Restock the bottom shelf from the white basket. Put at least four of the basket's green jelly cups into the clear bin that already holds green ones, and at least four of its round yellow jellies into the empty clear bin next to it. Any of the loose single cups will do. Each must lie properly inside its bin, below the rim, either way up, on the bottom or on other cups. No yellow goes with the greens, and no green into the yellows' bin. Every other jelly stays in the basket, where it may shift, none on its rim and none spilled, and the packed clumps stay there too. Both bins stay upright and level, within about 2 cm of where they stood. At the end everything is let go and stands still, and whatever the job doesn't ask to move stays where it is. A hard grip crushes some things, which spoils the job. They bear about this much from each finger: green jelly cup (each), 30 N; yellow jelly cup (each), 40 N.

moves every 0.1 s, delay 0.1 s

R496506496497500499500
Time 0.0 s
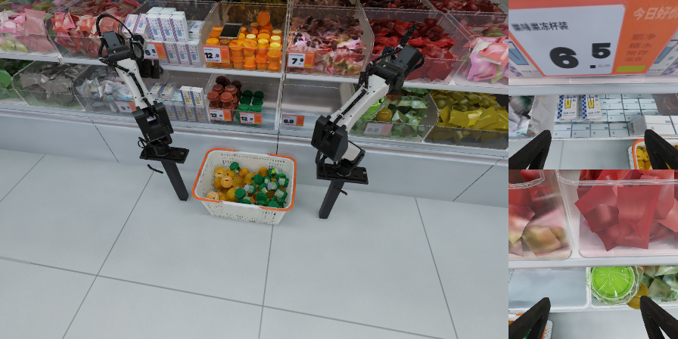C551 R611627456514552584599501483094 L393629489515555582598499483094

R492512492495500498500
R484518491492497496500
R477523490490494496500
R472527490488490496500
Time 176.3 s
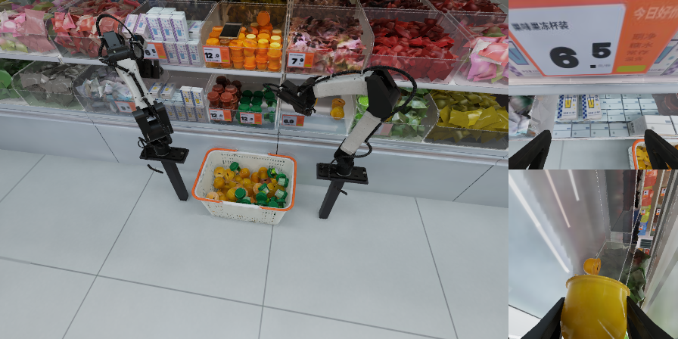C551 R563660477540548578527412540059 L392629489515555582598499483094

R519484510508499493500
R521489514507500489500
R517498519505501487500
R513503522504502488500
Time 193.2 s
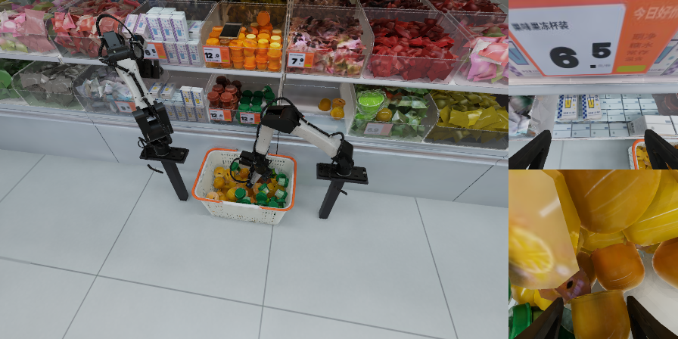C551 R510764452507595530421487560066 L392629489515555582598499483094

R509499506502501497494
R509499505502501496494
R510499505502501496494
R510499504502501496494
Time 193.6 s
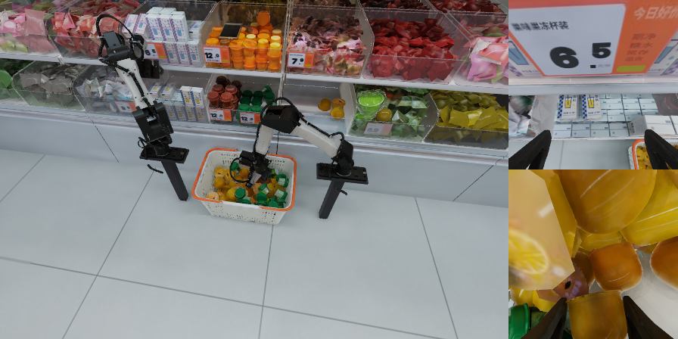C551 R509764452507595531421486560058 L392629489515555582598499483094

R511499504502501496494
R511499504502501496495
R511499504502501496495
R509484500502501496507
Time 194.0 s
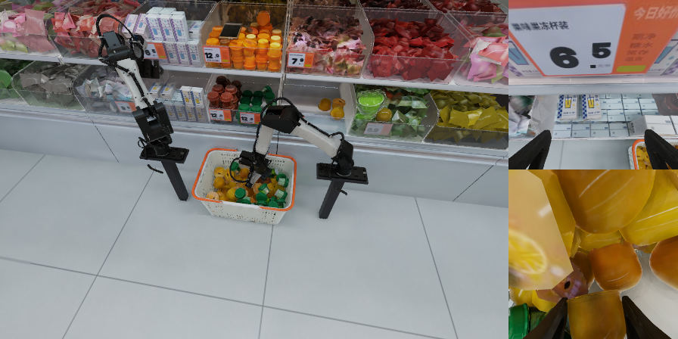C551 R509764453507595531421486560056 L392629489515555582598499483094

R507469495502502496500
R509459493503503497500
R508450491504504497500
R505442490505506500500
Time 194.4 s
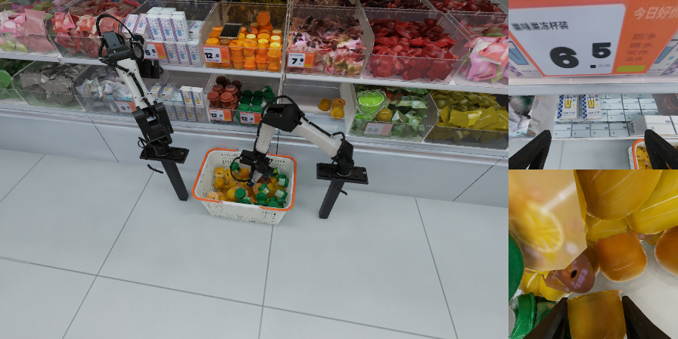C551 R512760453511594532422488561056 L392629489515555582598499483094

R501439487506507503500
R504430484507509505500
R507424483509511507500
R512420485510513508500
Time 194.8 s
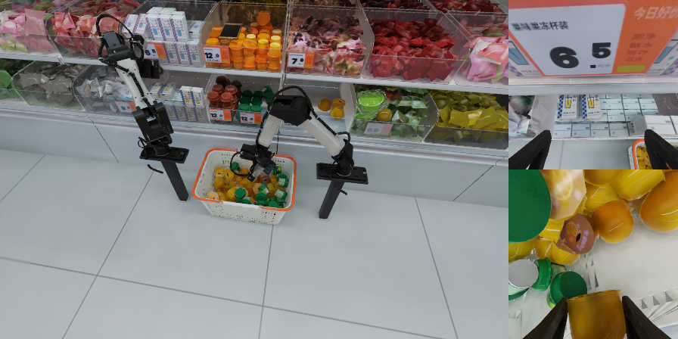C551 R515744451513591538426483566056 L392629489515555582598499483094

R514419487511514509500
R518421489511515509500
R521422490512515509500
R526424491512515509500
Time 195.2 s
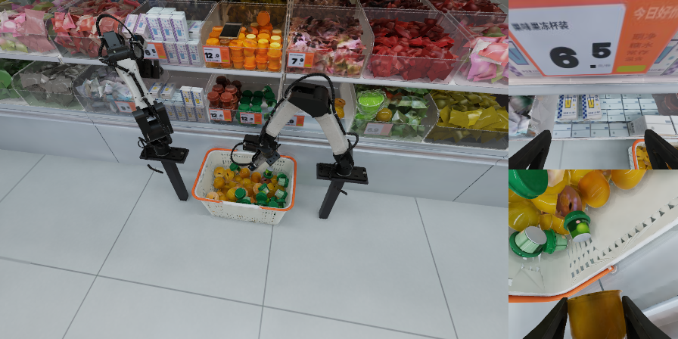C551 R519721450512587547437470572056 L392629489515555582598499483094

R530425492513515510500
R533426494514515510500
R534426495514515511500
R533425498515515513500
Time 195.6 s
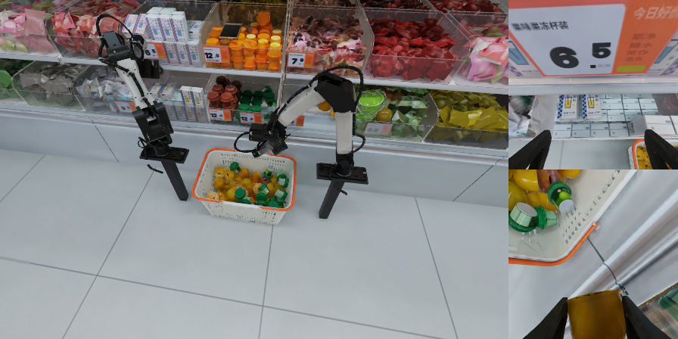C551 R527699449512581557451455575056 L392629489515555582598499483094

R533424500515515514500
R536426504516516515500
R537427508517517515500
R535432511517517516500
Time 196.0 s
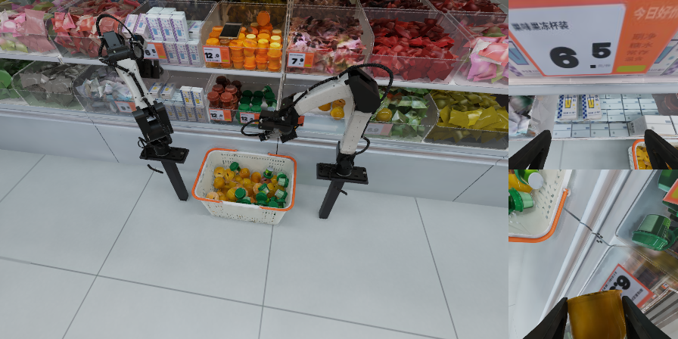C551 R535681451512575565466441573056 L392629489515555582598499483094

R533435514517516517500
R532443518517517517500
R531449520517517517500
R528460523517517517500
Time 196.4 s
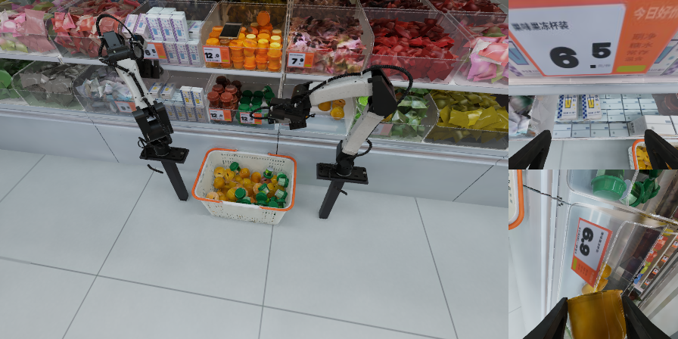C551 R546665455516565574484428567056 L392629489515555582598499483094

R526469525518517518500
R526475528518517517500
R525481529519518517500
R521488528517517514500
